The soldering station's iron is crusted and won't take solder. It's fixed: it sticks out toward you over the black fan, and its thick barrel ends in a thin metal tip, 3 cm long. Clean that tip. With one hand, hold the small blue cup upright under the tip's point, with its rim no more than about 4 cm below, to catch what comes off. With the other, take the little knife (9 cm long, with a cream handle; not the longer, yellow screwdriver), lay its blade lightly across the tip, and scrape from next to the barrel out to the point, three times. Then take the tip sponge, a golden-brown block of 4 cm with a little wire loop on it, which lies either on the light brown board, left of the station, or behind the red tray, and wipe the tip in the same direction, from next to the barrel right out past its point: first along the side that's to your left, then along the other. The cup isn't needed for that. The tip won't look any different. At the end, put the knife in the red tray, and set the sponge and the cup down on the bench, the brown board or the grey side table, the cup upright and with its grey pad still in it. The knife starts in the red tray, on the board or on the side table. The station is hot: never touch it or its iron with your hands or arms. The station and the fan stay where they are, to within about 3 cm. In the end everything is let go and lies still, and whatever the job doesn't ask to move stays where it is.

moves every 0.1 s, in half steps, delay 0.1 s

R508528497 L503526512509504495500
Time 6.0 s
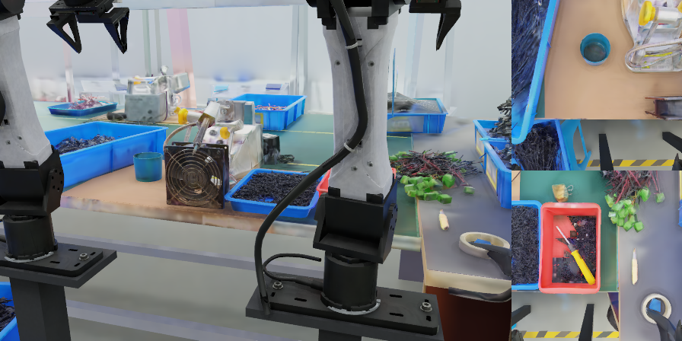C516 R558503434513588546596500472092 L426505471514588546596499472092

R515558496497500501500 L504550524518508491500
R512552493 L506546514513510491500
R514550494499496502479 L508540511516514490500
R520552496502496501479 L512538521526516488500
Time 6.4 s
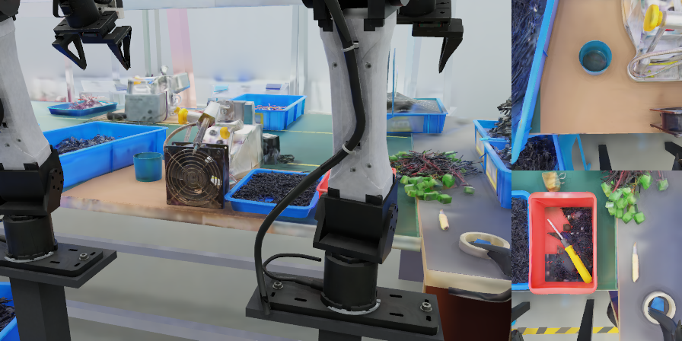C516 R561514434513589543595500470077 L426514477519583553595498469092

R520564496502496501490 L514550522527516486500
R520572496499494502484 L514556520524518487500
R519572498498494504484 L516554521524518487500
R521570499496494503492 L516554521524518487500
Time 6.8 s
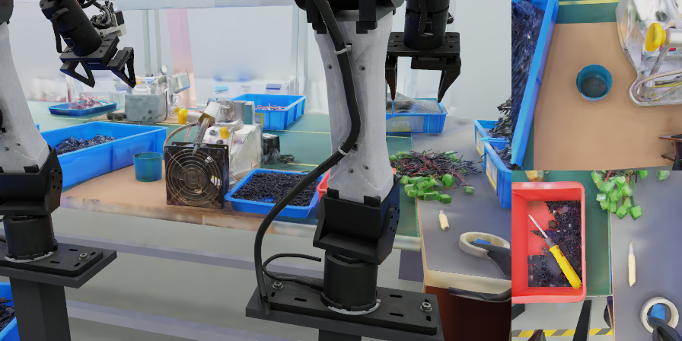C516 R566527433513590541595500469057 L427525483527573563593497464092

R513552500498494504500 L517536511518516491500
R515558501498494504487 L516542512516516490500
R520566501498494504487 L514546522521516488500
R523580498496494505494 L513564524521516488500
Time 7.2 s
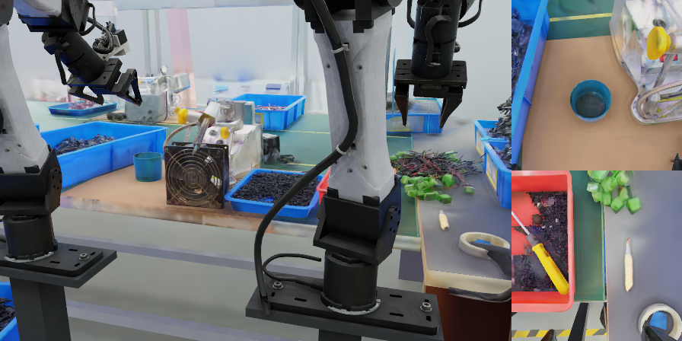C516 R569536433513591540595500469044 L428532487533565569591498459092

R514556498496494505500 L513550511512514490500
R514554498497494505494 L513552509510516489500
R520560501501494503494 L511546519519516489500
R523576498497496505500 L513558520520518487500
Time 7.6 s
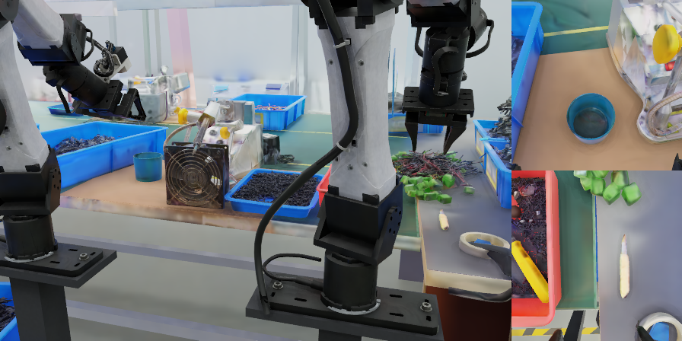C516 R573546433512592538595500469039 L429540492539554574589499454092

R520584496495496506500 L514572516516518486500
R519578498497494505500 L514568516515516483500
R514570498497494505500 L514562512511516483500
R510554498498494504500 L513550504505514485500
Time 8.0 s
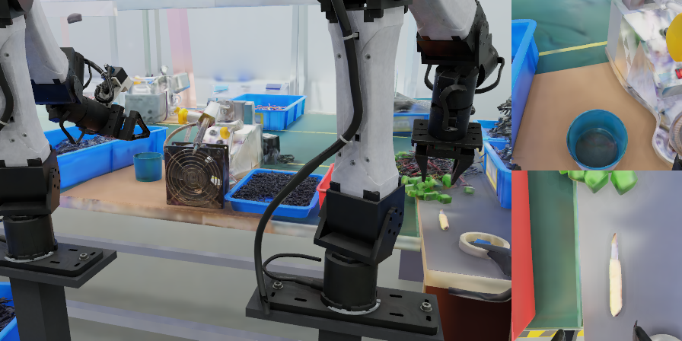C516 R577560432510593535595501469039 L430551497547543577586500448092

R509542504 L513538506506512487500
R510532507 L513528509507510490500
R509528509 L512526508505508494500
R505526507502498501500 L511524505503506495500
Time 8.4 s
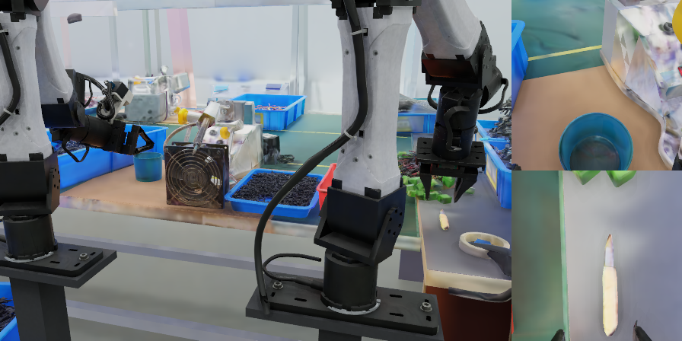C516 R579566433510593534595500470039 L431557500551536578584499445092

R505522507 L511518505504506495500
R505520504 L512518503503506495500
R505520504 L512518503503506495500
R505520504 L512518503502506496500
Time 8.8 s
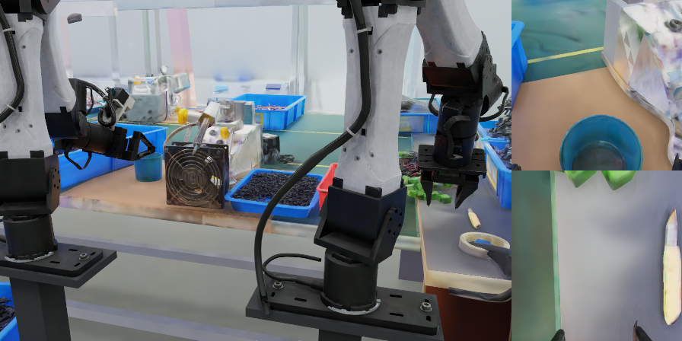C516 R580569434511593535595500470039 L432559502552533579583500445092

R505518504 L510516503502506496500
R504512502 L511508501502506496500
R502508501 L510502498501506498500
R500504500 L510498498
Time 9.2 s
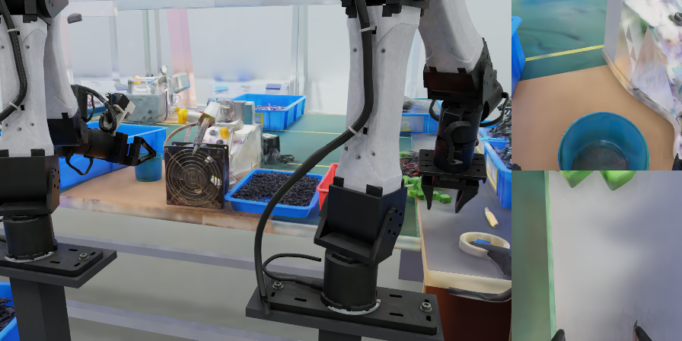C516 R581570435511593534595500470039 L432561502553533578583499444092

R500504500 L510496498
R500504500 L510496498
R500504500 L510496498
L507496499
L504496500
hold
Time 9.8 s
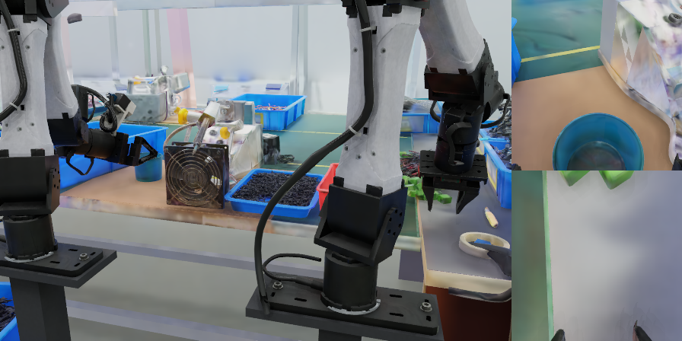C516 R581571434510593535596501470039 L433561502554532577582499443092

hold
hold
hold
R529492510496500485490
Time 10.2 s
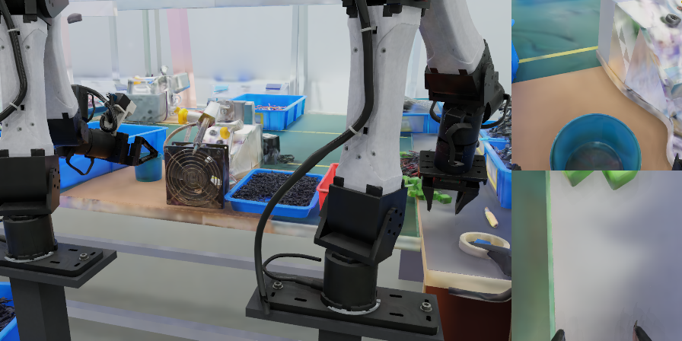C516 R581571435510593535596501471039 L433561502555532577582499443092

R557482519494500472490
R562478519491500469495
R581474517488502461489
R587474514485504457489
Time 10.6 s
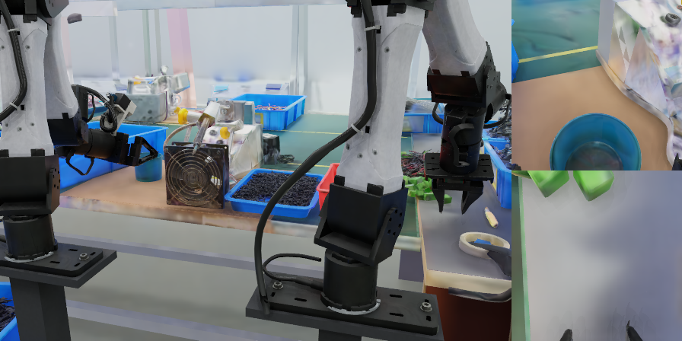C516 R589571436521592532595488471022 L433561502555532577582499442092

R572480508486504464495
R565484503485504466490
R561484503485502466490
R561484503485502468495
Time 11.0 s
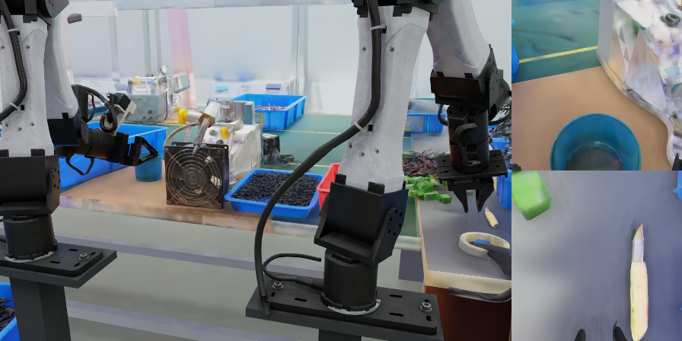C516 R596572436533591526592475471010 L433561502555532577582499442092

R551482505486502473500
R546482507490502475491
R542480509491502478491
R537482507492502480500
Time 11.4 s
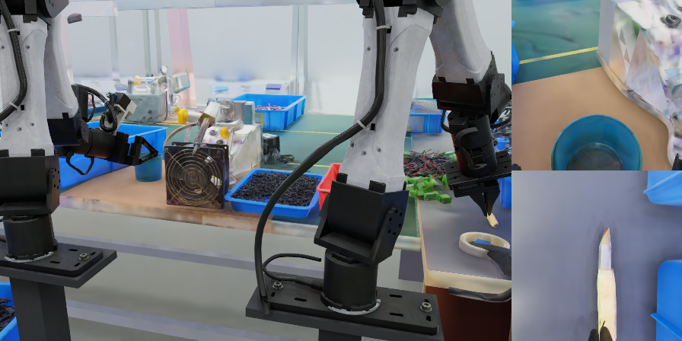C516 R602573435541589520589465472000 L433561502555532577582499442092

R536484509492502480500
R536482509493500479500
R534482508492500480500
R529482510494500484500
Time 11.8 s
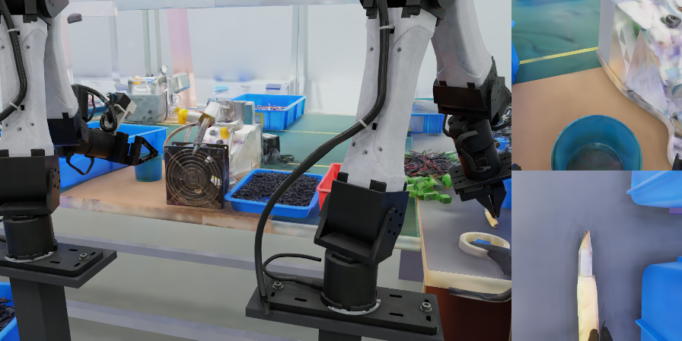C516 R605573434546587518587459474000 L433561502555532577582499442092

R522482509495502487500
R519480511499502488500
R516478512499502488500
R516478512500502491500
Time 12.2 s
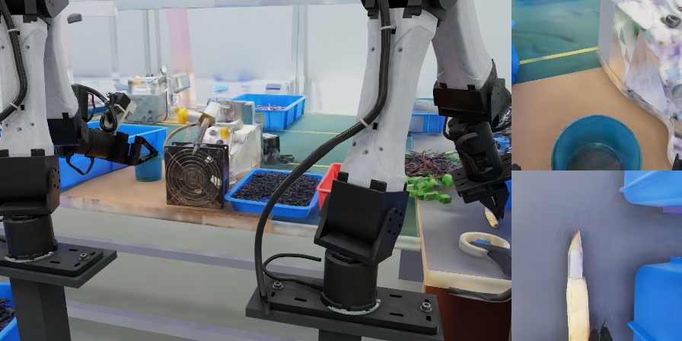C516 R606574434548586516587457474000 L433561502555532577582499442092

R514480512500502491500
R512482512501500494500
R505488507
R503494504
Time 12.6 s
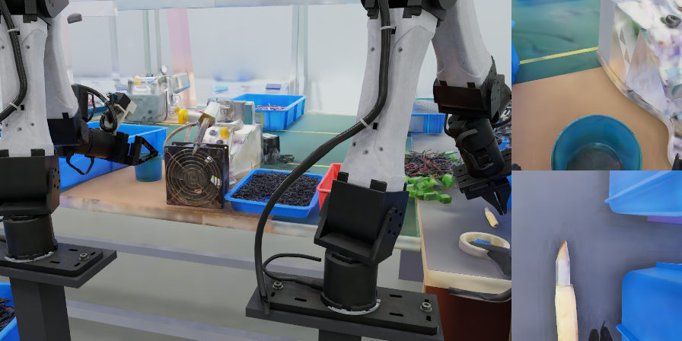C516 R608571435550585516585454474000 L433561502555532577582499442092

hold
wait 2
R499506502
R499512502
R497518501
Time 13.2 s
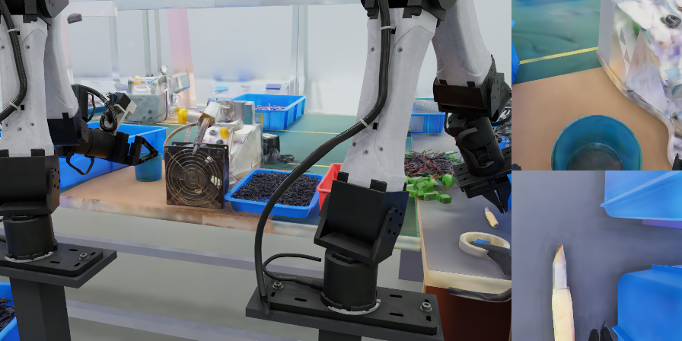C516 R608572436551585516585454474000 L433561502555532577582499442092

R497522501499500502500
R498520499
R501520498499500502500
R503512499
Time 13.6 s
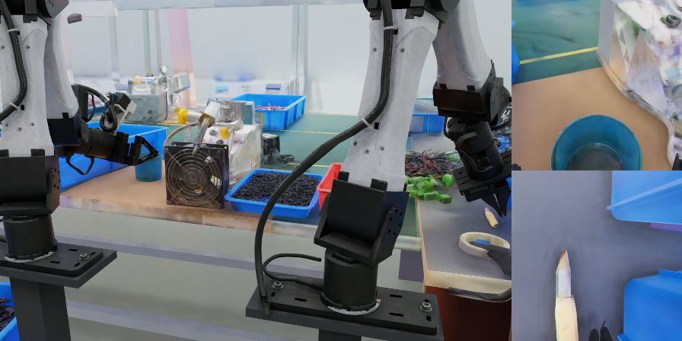C516 R608574436551585516585454474000 L433561502555532577582499442092

R501508498
R500506496
R500506496
R500506496
R498508495
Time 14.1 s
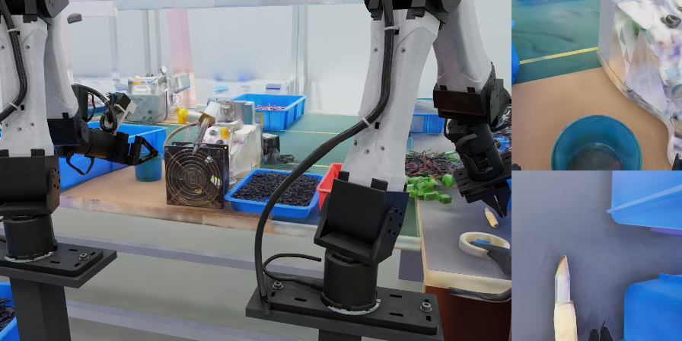C516 R609574437551584517585454474000 L433561502555532577582499442092

R498508495
R496508494
R495508496
R495506496
R495506496
R495506496
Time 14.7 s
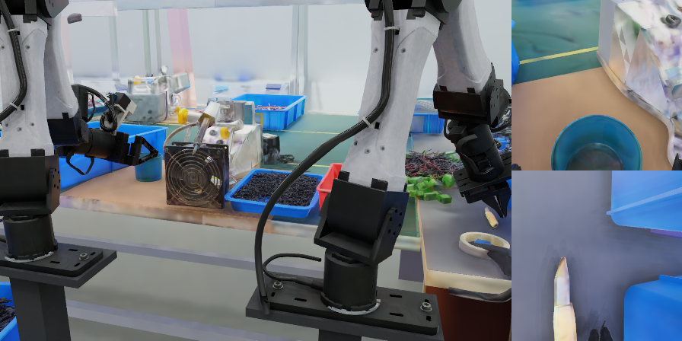C516 R608574437551584517585454474000 L433561502555532577582499442092

R496504498
hold
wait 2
R491486509504502495500
R482472518508502493500
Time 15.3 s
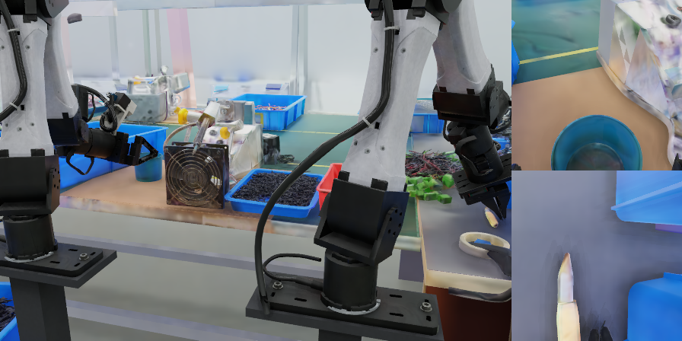C516 R608575436551585516585454475000 L433561502555532577582499442092

R468474515505502494500
R461472516505504494500
R460472514504504495500
R462474510504506495500
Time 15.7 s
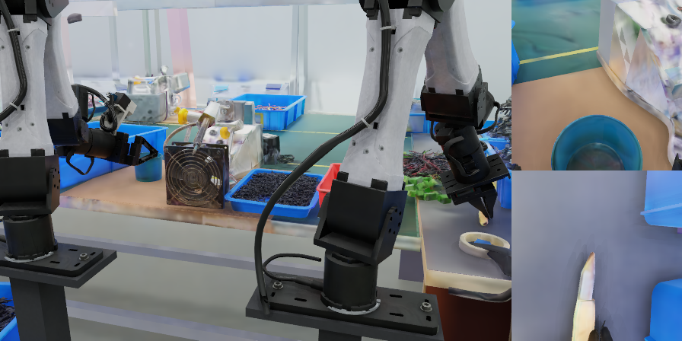C516 R601575439550585517586454476000 L433561502555532577582499442092

R464474509505506494500
R466474510505506494500
R487448514511506496514
R505420518517508497505
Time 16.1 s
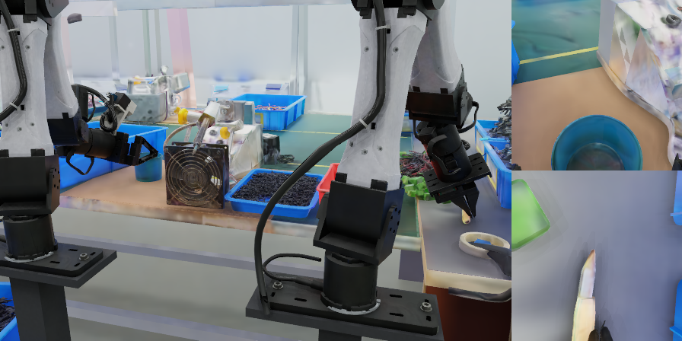C516 R595575440549585517586455476004 L433561502555532577582499442092

R515420519524504505506
R518426527533498514500
R512442521537496525515
R503452521537494529511
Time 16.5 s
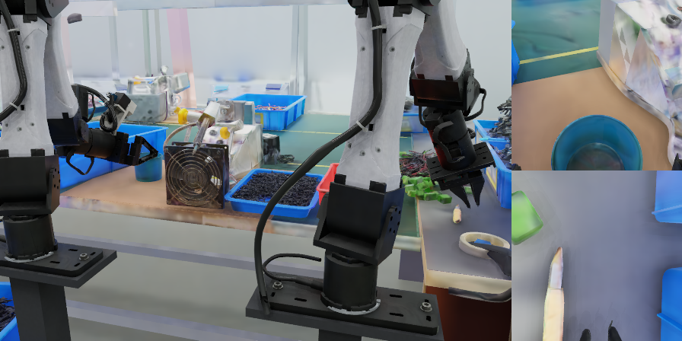C516 R596570439543588522589464471015 L433561502555532577582499442092

R494462526533492527515
R492470525529492523510
R493474523524492519505
R495478520521494517500
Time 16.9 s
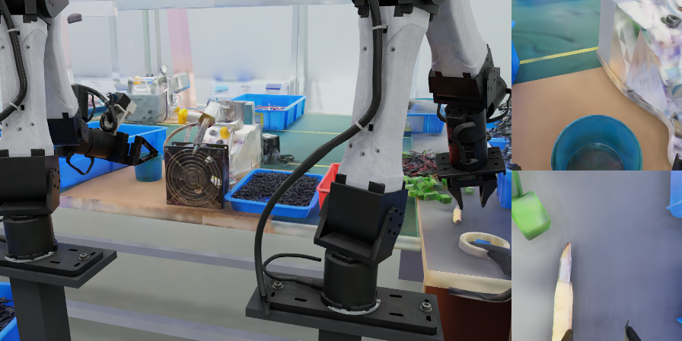C516 R595571439529590532593481469029 L433561502555532577582499442092

R497482516517494515500
R496486513517494520510
R494490513520494523510
R497488514519496520500
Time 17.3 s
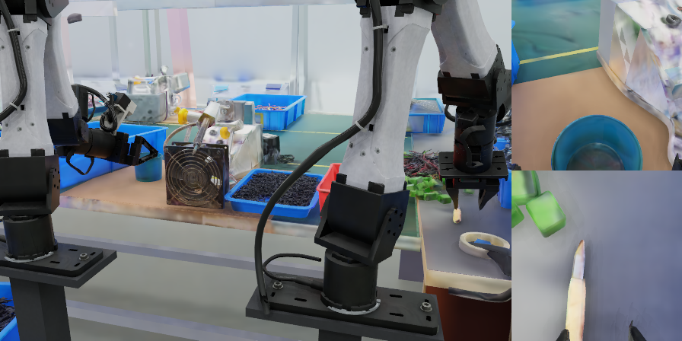C516 R593572438519591537595493469038 L433561502555532577582499442092

R498482517516496512500
R502478519513496506500
R505478518510496503500
R508478515507498499500
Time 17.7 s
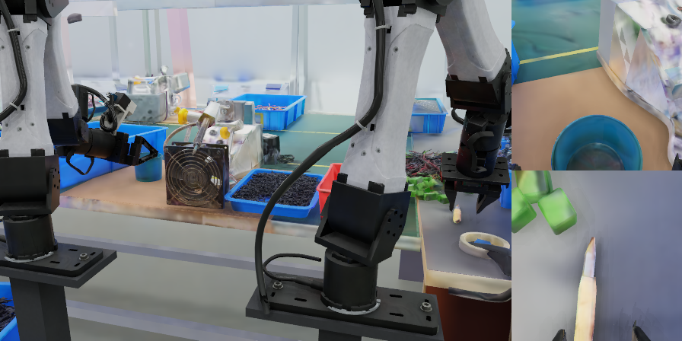C516 R592572439513590542595500470038 L433561502555532577582499442092

R509480513507498499500
R509484509
R506490505
R503492504
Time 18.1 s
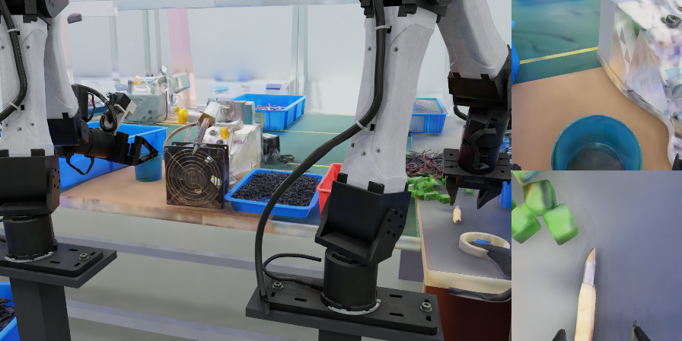C516 R593570440513589544596501471038 L433561502555532577582499442092

R501496503
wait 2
R495504502498504499500
R491510505496508498500
R488514505496510498500
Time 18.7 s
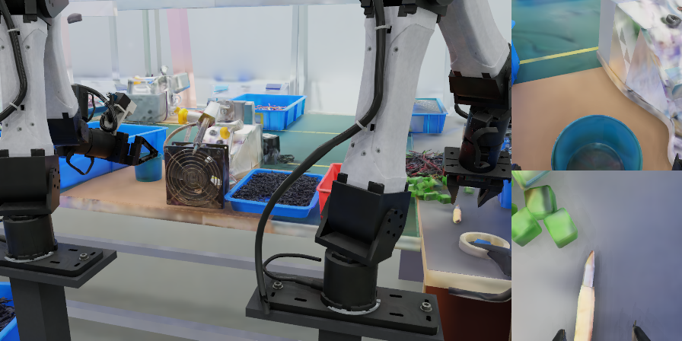C516 R593569441514588545595500470038 L433561502555532577582499442092

R487518505494512499500
R483522498493512501500
R487522498495514502500
R491522500497518501500
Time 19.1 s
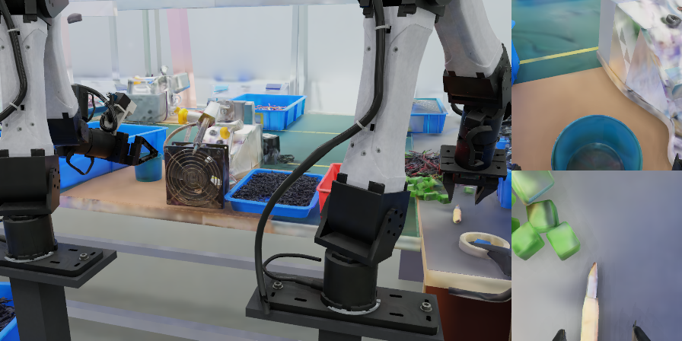C516 R593569443517588545594500466038 L433561502555532577582499442092

R490522497496514503500
R487524491496510505500
R486524488494508504500
R486524488494506504500
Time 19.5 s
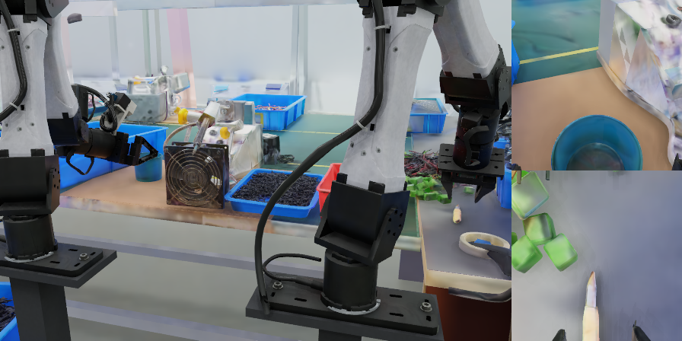C516 R593569444518587545593500463038 L433561502555532577582499442092

R486524488494504504500
R487522489495504502500
R491518491495502502500
R494512495
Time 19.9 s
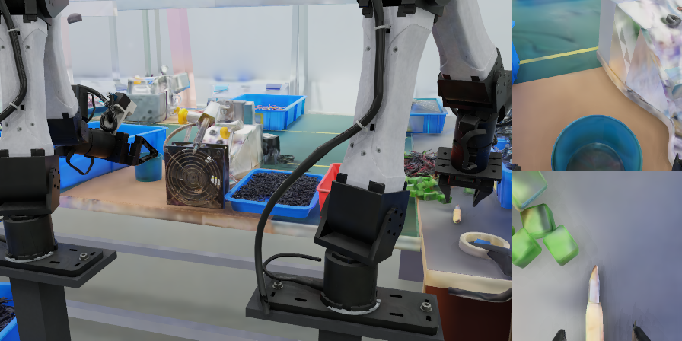C516 R592571443518588543592501461038 L433561502555532577582499442092

R497506496
R498504499
hold
hold
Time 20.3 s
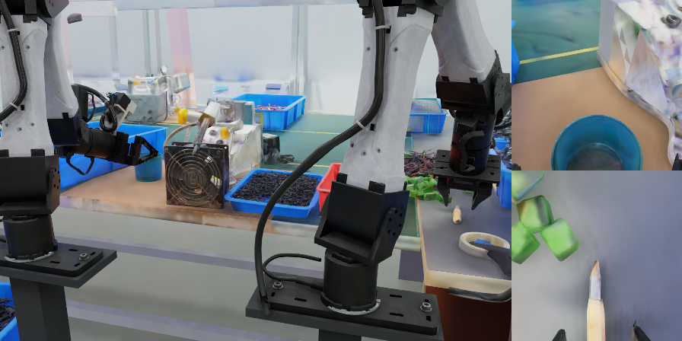C516 R592572443518589542592500461038 L433561502555532577582499442092

hold
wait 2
R500506500 L502512523504496500500
R500514500 L504522542508494502500
R499514497 L501532538502494501500
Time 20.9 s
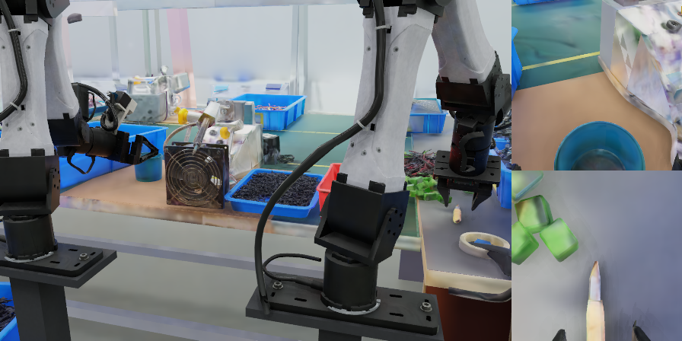C516 R592573443518589543592500461038 L434560505554528579582503443092

R497516496 L504546520494496499500
R498510499 L506542510
R500510500 L510544507
R498510499 L509544504492500498500
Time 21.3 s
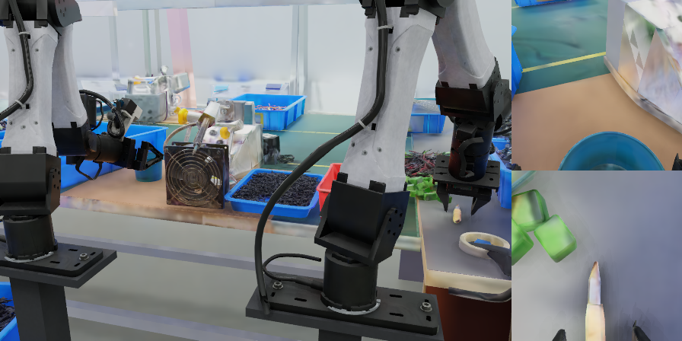C516 R592575443518589543592500461038 L435566508554529579582503443092

R498506499 L505532504494500499500
R498504499 L504526502
L504526500496500498500
L506532496494500499500
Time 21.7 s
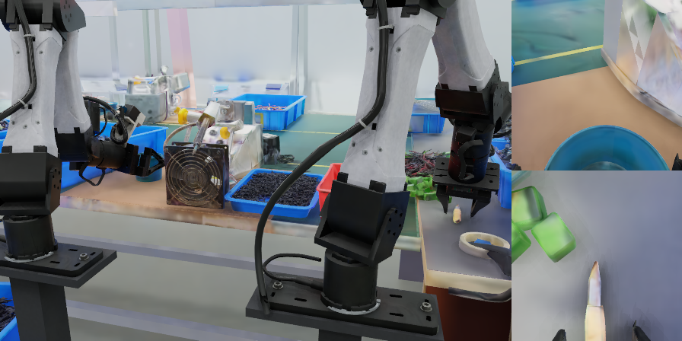C516 R592575443518589542592500461038 L436568508554529579582502443092

L506532496492500498500
L506530496494500499500
L504526497
L501522498
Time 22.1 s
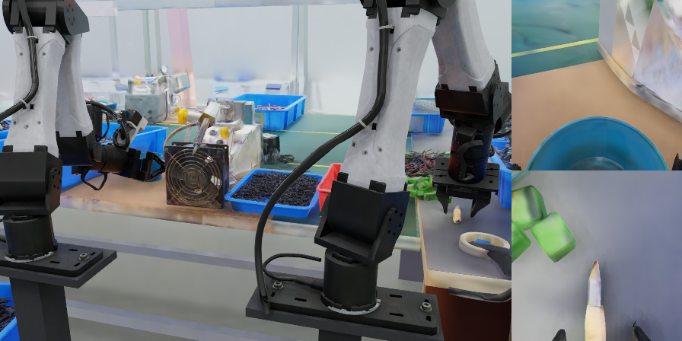C516 R592575443518589542592500461038 L437571508555531578582501442092

L498518499
L498516499
L498514499
L498512499
